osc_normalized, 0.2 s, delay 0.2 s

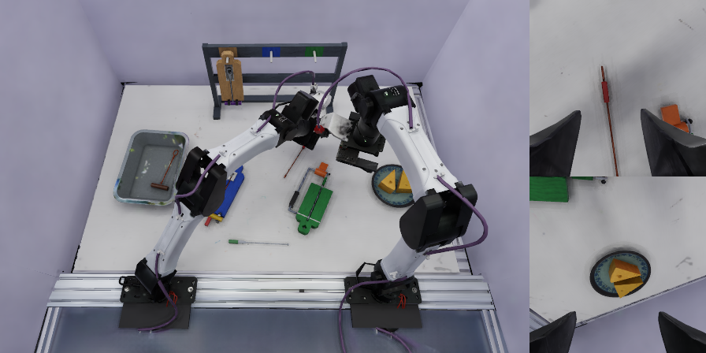R 313 -265 200, 16 -6 -99, 93 -33 17, 86. L 448 -112 90, 54 -43 -72, -60 -80 3, 61. Camera -148 8 966, 46 1 -89, 0 -100 -1

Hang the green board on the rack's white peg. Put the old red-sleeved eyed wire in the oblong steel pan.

[-0.044, 0.032, -0.025, -0.027, 0.027, 0.225, -1.00, -0.002, -0.001, 0.011, -0.006, -0.002, -0.008, -0.45]
